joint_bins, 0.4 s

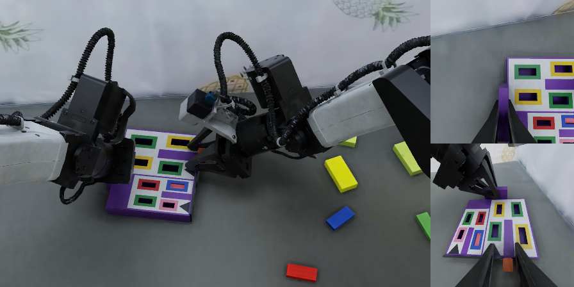R joints 31 120 61 13 -42 -31, 345 30 37, 11 84 -53, 99 -15 -4, 34. L joints -27 96 47 -11 -9 -14, 343 162 37, 51 -9 -86, -19 -98 -1, 12. Camera -183 35 808, 58 -4 -81, -7 -100 0

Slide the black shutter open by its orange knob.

121 140 150 113 122 121 58 128 128 128 128 128 128 0
